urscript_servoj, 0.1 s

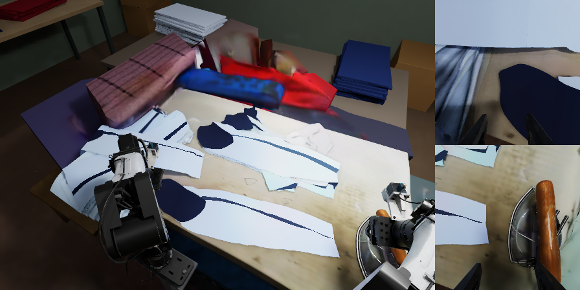R joints -23 79 65 -57 -17 -40, 296 -291 159, 40 15 -90, 34 -94 0, 60. L joints 50 65 35 -39 13 27, 178 379 66, 39 13 -91, 35 -94 1, 45. Camera -157 -62 775, 61 34 -72, 49 -87 0
servoj([-0.3995, 1.3771, 1.1346, -0.9910, -0.2945, -0.6972]) # right
rq_move(93) # right
servoj([0.8796, 1.1428, 0.6033, -0.6734, 0.2183, 0.4798]) # left
rq_move(135) # left

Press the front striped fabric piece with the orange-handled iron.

servoj([-0.5309, 1.4336, 1.2490, -1.1036, -0.3489, -0.8516]) # right
rq_move(78) # right
servoj([0.8751, 1.1327, 0.6182, -0.6788, 0.2112, 0.4622]) # left
